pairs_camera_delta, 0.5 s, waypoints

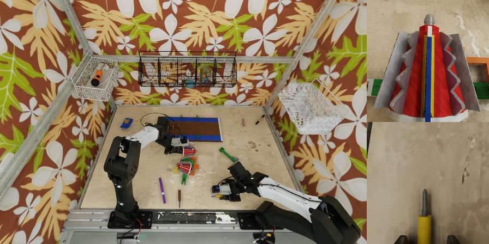R 192 372 807, -51 58 64, -11 -78 62, 35. L -13 165 892, 71 52 48, -14 76 -63, 13. Camera 874, 1 -63 -78

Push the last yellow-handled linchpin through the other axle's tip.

R: position x=+0 y=+0 z=+0 rotation rx=-0.1 ry=+0.1 rz=-0.1 grip=-35 | L: position x=+3 y=+10 z=+4 rotation rx=+0.9 ry=+0.2 rz=+1.8 grip=-13
